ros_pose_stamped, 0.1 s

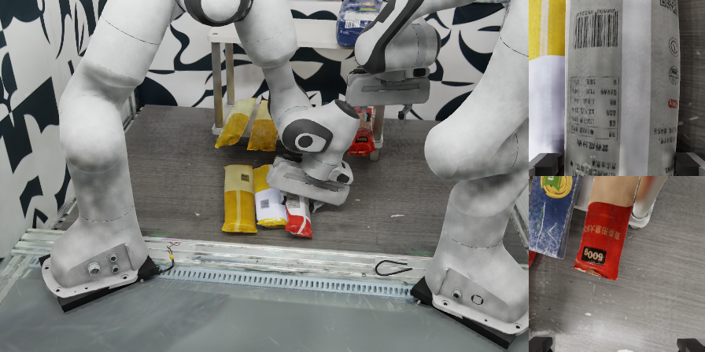R 381 -219 211, -1 0 -100, 23 -97 0, 77. L 237 -17 29, -2 36 -93, 18 -92 -36, 65. Camera -879 -59 826, 84 9 -54, 11 -99 0
right_pose: {position: {x: 0.3809, y: -0.2188, z: 0.2109}, orientation: {x: -0.993, y: -0.115, z: 0.003, w: 0.002}}
right_gripper: {position: 0.0768}
left_pose: {position: {x: 0.2366, y: -0.0173, z: 0.0289}, orientation: {x: -0.979, y: -0.089, z: -0.009, w: 0.183}}
left_gripper: {position: 0.0645}

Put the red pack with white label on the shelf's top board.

right_pose: {position: {x: 0.3808, y: -0.2188, z: 0.2109}, orientation: {x: -0.993, y: -0.115, z: 0.003, w: 0.002}}
right_gripper: {position: 0.0780}
left_pose: {position: {x: 0.2329, y: -0.0136, z: 0.0319}, orientation: {x: -0.979, y: -0.088, z: -0.009, w: 0.183}}
left_gripper: {position: 0.0244}
